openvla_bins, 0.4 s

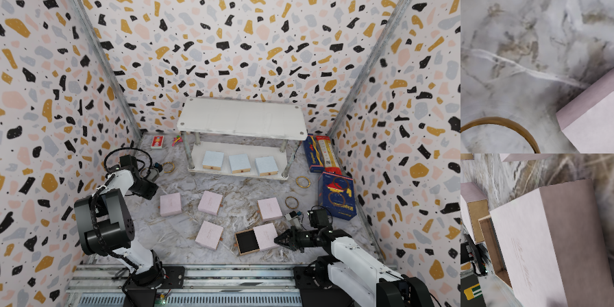R 186 346 788, -83 27 49, 54 63 56, 2. L -343 175 890, 13 39 91, 90 33 -27, 4. Camera 870, 2 -64 -77

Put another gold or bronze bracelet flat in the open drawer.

128 128 128 128 128 128 8 163 140 115 126 140 144 0
